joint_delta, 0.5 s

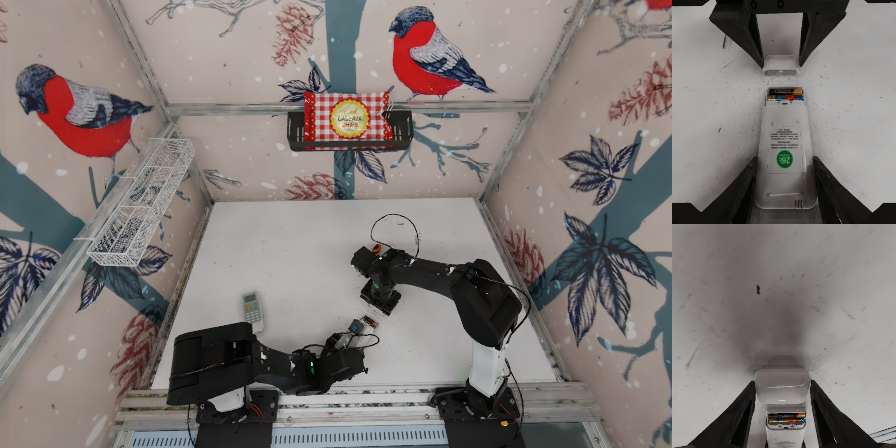R joints 42 111 74 -53 2 80, 261 -79 23, 2 -2 -100, -61 -79 1, 54. L joints -78 91 25 18 -29 -29, 146 5 17, 59 -46 -66, -62 -78 -1, 54. Camera -117 55 875, 64 -1 -77, -1 -100 0

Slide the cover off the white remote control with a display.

R466511511496483457489 L500500493514502506486
